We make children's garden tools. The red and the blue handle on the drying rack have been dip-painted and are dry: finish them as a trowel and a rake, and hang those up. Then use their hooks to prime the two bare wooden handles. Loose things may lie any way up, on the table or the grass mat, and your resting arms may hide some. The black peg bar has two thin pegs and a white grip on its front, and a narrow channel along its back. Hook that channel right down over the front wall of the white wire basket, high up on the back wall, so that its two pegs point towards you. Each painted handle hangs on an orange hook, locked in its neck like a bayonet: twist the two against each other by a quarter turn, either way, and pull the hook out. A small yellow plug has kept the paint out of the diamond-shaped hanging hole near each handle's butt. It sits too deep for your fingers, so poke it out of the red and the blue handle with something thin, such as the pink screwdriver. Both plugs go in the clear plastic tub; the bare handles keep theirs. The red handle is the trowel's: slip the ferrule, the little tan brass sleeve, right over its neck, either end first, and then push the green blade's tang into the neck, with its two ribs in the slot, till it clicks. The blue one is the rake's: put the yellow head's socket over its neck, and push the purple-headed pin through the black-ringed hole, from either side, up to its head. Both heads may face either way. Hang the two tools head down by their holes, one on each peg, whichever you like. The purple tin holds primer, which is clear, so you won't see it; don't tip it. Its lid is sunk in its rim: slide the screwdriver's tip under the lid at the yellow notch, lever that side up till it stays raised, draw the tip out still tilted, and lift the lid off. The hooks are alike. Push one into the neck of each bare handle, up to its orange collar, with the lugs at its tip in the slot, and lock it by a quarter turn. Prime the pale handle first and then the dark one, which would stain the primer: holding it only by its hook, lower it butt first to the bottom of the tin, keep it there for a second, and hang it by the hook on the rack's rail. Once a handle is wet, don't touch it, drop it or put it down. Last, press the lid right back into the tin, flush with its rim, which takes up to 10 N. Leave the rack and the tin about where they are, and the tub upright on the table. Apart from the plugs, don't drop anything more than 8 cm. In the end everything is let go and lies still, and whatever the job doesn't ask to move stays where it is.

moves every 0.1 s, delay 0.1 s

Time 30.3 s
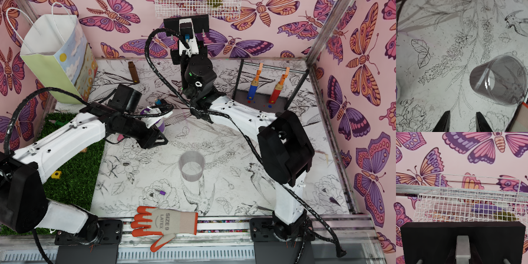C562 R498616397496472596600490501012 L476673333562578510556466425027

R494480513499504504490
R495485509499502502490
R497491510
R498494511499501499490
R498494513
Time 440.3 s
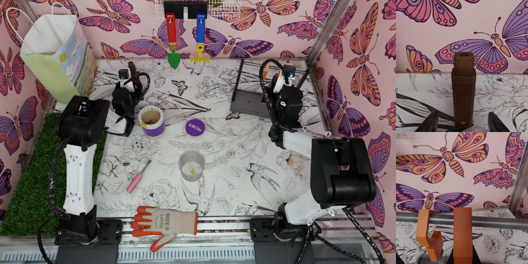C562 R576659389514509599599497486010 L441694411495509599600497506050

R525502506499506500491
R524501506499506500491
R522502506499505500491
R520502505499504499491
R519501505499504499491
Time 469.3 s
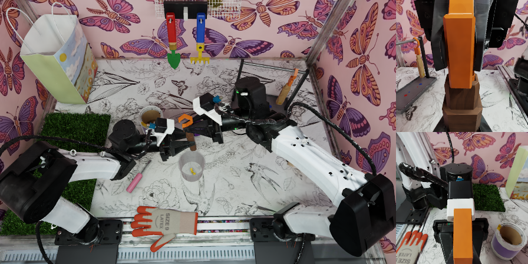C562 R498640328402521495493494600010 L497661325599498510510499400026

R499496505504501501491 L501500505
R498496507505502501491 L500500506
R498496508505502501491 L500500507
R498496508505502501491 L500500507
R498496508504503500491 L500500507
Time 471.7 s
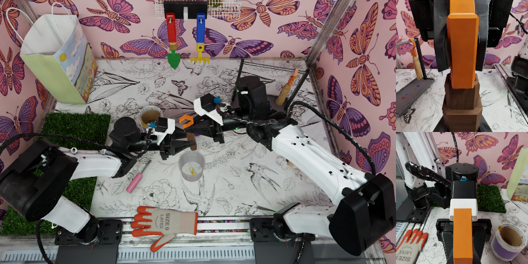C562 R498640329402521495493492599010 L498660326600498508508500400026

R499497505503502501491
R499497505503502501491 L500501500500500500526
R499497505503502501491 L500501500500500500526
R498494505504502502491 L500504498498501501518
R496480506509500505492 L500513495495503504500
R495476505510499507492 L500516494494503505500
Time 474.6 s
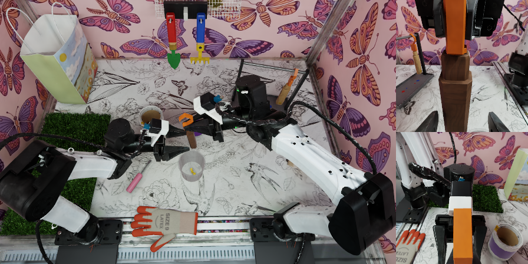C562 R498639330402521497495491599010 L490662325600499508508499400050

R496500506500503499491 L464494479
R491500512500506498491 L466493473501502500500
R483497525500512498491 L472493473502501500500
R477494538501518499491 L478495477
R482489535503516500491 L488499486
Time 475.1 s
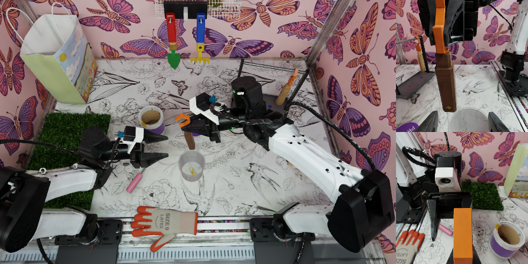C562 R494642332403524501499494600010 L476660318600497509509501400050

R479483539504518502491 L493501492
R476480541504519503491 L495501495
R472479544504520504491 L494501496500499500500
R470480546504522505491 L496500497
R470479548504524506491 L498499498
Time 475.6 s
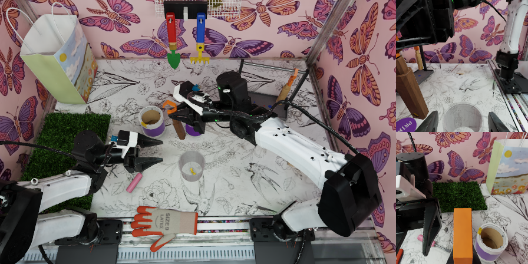C562 R485641343405525518517494598010 L474662315600498509509499400050

R473478545504522507491 L498496500
R473477546504523508491 L498495500
R473475547504525510491 L499495500
R477475542504522510491 L499496500
R476476540504522511491
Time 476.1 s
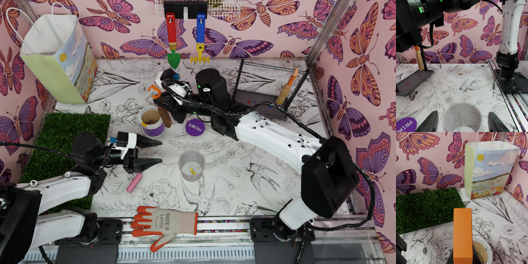C562 R475641353410523536535494593010 L474661315600498509509500400050

R476476540505522511491
R482475534505518511491
R483477530505516511491
R486477527505515512491
R488476524506512511491
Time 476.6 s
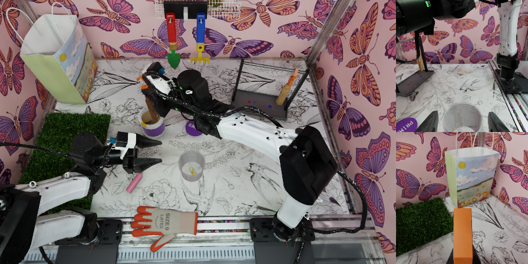C562 R466641362416517552552495585010 L474661315600498509509500400050

R492483517505509509491
R497488514505507507491
R498490512504506507491
R497494510504505506491
R498498509503504505491
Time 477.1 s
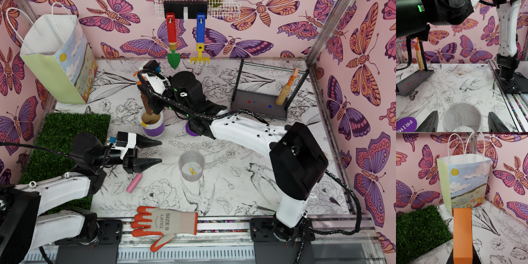C562 R464641365418513556556495583010 L474661315600498509509500400050

R499501508502504503491
R500503507501504502491
R500504507501504502491
R501504507501504502491
R501503507501504502491
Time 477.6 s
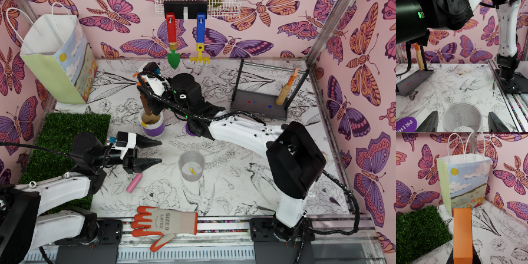C562 R463643365418513556556495583010 L474661315600498509509500400050

R501500507501504503491
R500497508502504503491
R500496508502504503491
R500496508502504503491
R500496508502504503491
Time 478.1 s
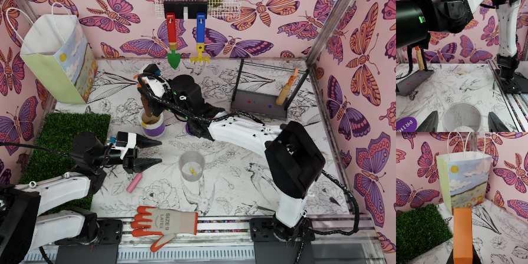C562 R463644365418513556556495583010 L474661315600498509509500400050

R500496507501504503491
R500496504501502502491
R500495502
R500496501
R500497500
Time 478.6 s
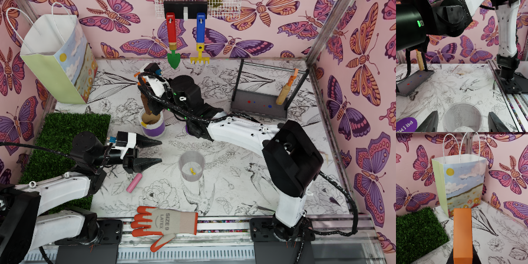C562 R463644366420511559558496581010 L474661315600498509509500400050

R500498500
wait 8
R500499501501500501491
R499500501502500502491
R499511501502501502491
R499522501
R500537500501500501491
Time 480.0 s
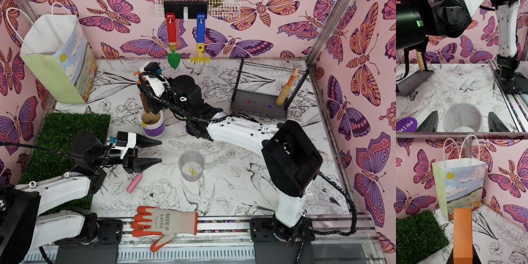C562 R463643367419507559559495581010 L474661315600498509509500400050

R501547499
R501549499
R501543499500500500491
R502529499
R502523499501500500491
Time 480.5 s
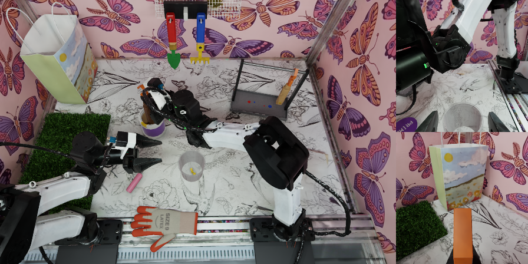C562 R463661367420510559559496581010 L474661315600498509509500400050

R503520498
R503521498500500499491
R503525498
R503524498
R503519498
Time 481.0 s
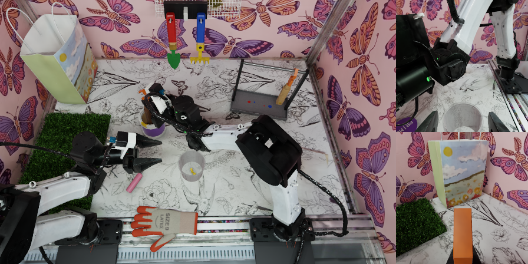C562 R463665367420508559559496581010 L474661315600498509509500400050

R504518498
R504518497
R504519497
R504522497
R504522497498500497491
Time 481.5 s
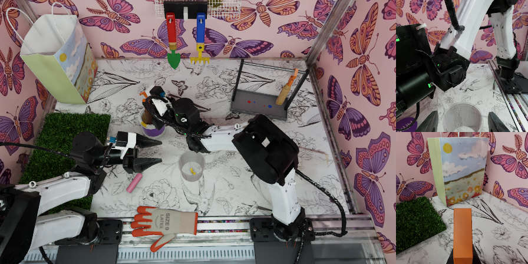C562 R463668367420508559559496581010 L474661315600498509509500400050

R504518498498500497491
R503515498
R504513498
R504513498
R503513498
R503513497
R503513497
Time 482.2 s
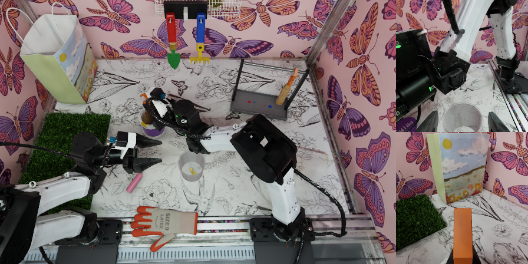C562 R463670367420509559559496581010 L474660315600498509509500400050

R503510498
R501505500
R500503500
R500503500
R500503500
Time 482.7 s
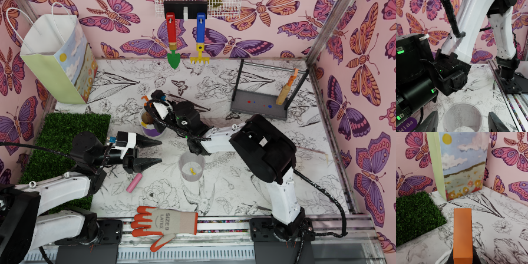C562 R463672366420510559559496581010 L474660315600498509509500400050

R500502500
R500503499
R500503500
R501502500
R501502500
R500502499
R500502499
R500502500
R501502500
R500502500
R500502499
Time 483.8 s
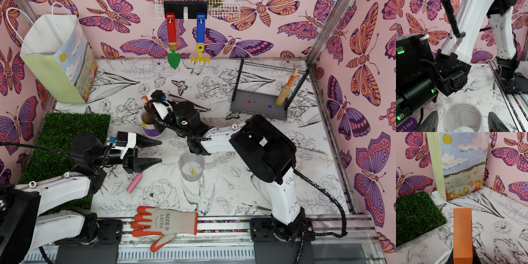C562 R463672366420510559559496581010 L474660315600498509509500400050

R500502499
R500502500
R501502500
R500502500
R500502500
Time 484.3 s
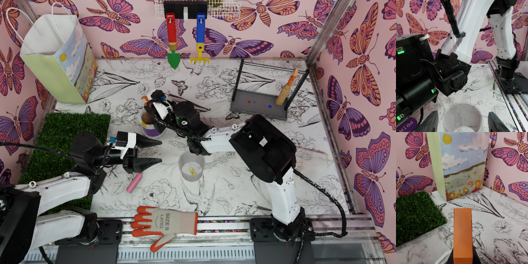C562 R463672366420510559559496581010 L474660315600498509509500400050

R500502500
R501501500499500499491
R501500499498500497491
R501488498497500497491
R501476498497500496491
R501461499497500497491
R500446500
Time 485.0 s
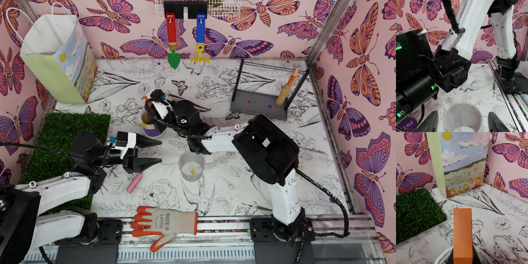C562 R464671366420517558558496581010 L474660315600498509509500400050

R499430501502501503491
R499416502505501506491
R498425502506501507491
R498428502506500508491
R499432501506500508491
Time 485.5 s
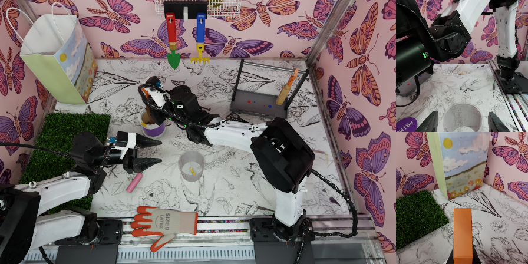C562 R464658366421521557558497581010 L474660315600498509509500400050

R499436501507500509491
R500434501508501510491
R500438501509501511491
R500444501508501510491
R500448500508501510491
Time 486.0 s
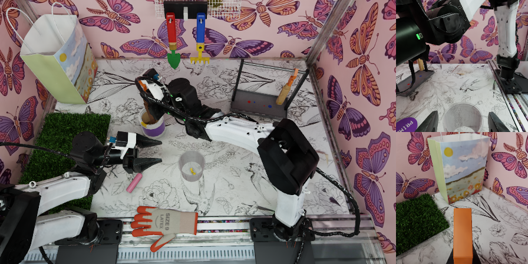C562 R463653366421522557558497581010 L474660315600498509509500400050

R500450500508501510491
R500448500508500510491
R500448500508500511491
R500452500508500510491
R500465500506501508491
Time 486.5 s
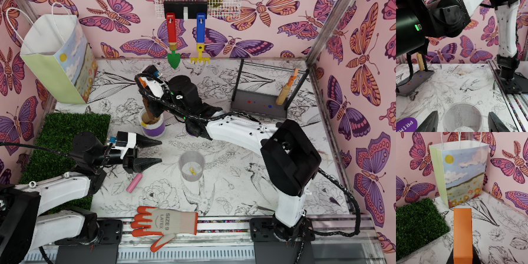C562 R463645366420516558558496581010 L474660315600498509509500400050

R500483501503501504491
R499499501
R499506501
R499507500
R499506500
R499506500
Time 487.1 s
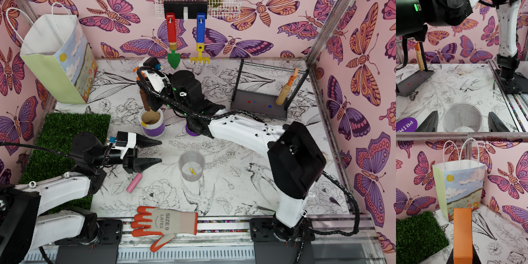C562 R464639367420510559559495581010 L474660315600498509509500400050

R499506500
R499506500
R499506500
R499506500
R499506500
R503502503499501499491
R506498506499503499491
R520497512500508500491
R533495518500512500491
R544497520501515501491
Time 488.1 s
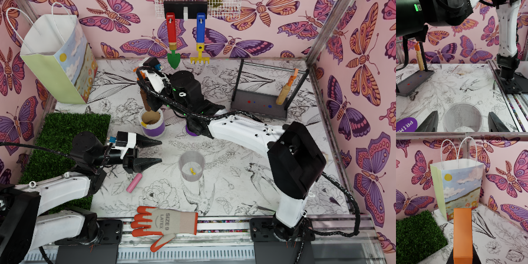C562 R465640368422511562562495578010 L474660315600498509509500400050

R552497520501517501491
R553496519502518502491
R551495517503517502491
R550496516503517503491
R551498516503517503491
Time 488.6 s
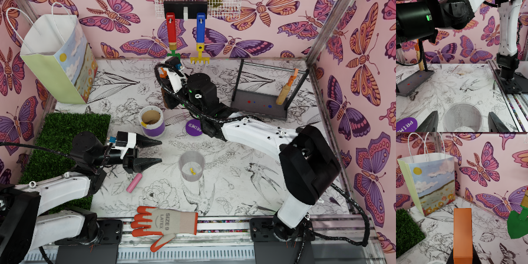C562 R483644373437513576576495564010 L474660315600498509509500400050

R539495511503513503491
R539495510504513503491 L501503502499500501500
R541495510504514503491 L503505504498500502500
R548498511504516502491 L504507506497499503500
R539496510503513502491 L504507506496499503500
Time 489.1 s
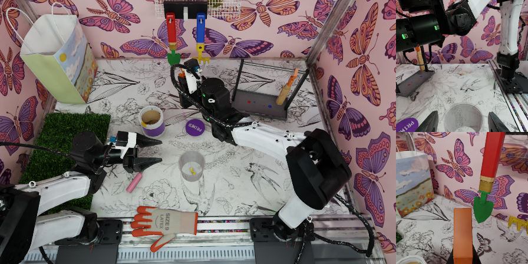C562 R497647377450512586586494550010 L474660316600498509509501400050

R540495510503513503491 L505512508494499504500
R542497509504514503491 L507515511493499505500
R549500509504516502491 L509518514492498506500
R540498508503513502491 L507516510493498506500
R540497507503513502491 L508517512493498507507
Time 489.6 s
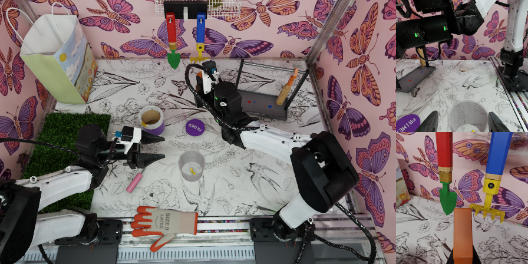C562 R511651381466512593593494535010 L476662320599503511511498401050

R542496506504513503491 L510518514492498508507
R549500507504515502491 L513520518491498510500
R540499506503512502491 L509519513492498508500
R539499505504513502491 L509521513492498509506
R541499504504513502491 L509522513491498510506
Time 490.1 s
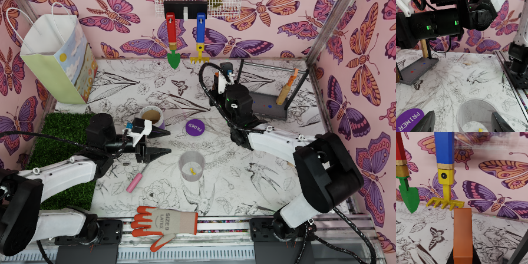C562 R524653383481510598598494520010 L479665325599512512513494401059

R548502505503515502491 L513522517491498512500
R538499503503512502491 L509518512493498510500
R539499504503512502491 L509521511492498512505
R540502503503512502491 L509524512491498513505
R542505503502512502491 L511524515491498514500
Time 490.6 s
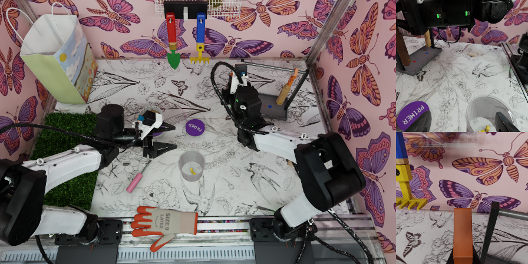C562 R537656385494509599600494506010 L484667332596523513516491402067

R545508505501513501491 L512527518489497518505
R544510506500512501491 L513530520488496521505
R535510510500509500491 L513532522487496525508
R528512514499506500491 L511535521487495527506
R518511514498504500491 L507538518486495529508
